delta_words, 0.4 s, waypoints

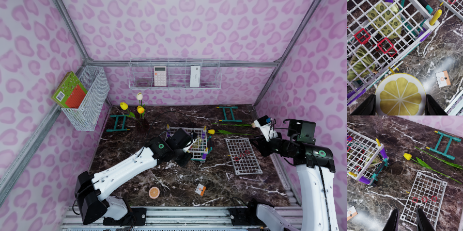R 347 582 334, -30 71 64, 91 0 42, 21. L 41 677 313, 36 87 34, 68 0 -73, 57. Camera 886, -1 77 63, 100 1 0

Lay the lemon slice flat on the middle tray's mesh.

R right 0 open 1 L right 71 down 1 away 98 cw 2 close 7
